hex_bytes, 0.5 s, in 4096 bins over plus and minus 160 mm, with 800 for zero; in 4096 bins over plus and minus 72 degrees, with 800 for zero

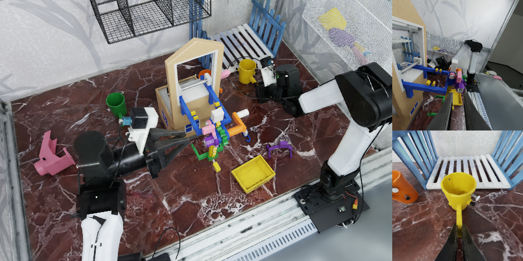R 224 806 678, -36 54 76, 90 0 43, 9. L -32 539 302, 91 1 41, 41 -22 -89, 20. Camera 857, 0 86 51, 100 0 0

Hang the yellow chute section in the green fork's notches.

82B8027FA800807800FFF800800800800800800C8C
